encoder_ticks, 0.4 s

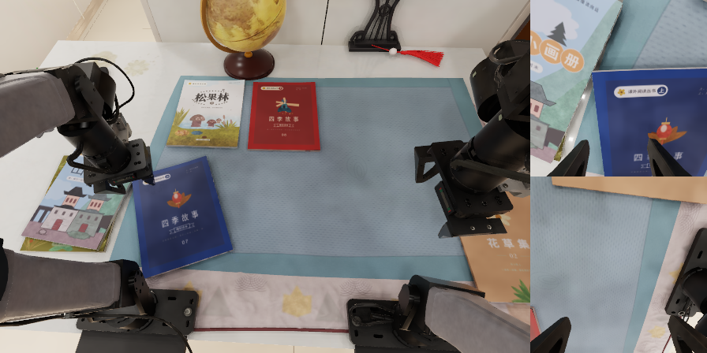R joints -9 64 58 -83 0 74, 158 -248 138, 2 0 -100, -99 -13 -2, 92. L joints 11 79 50 -58 1 -9, 220 275 60, 4 0 -100, 35 -94 1, 55. Camera -45 -5 545, 51 5 -86, 5 -100 -2
1947,2774,2710,1105,2050,2893,92,2172,2945,2620,1385,2064,1941,55

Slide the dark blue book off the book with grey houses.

1943,2787,2723,1093,2052,2906,92,2233,2853,2545,1378,2055,2619,78
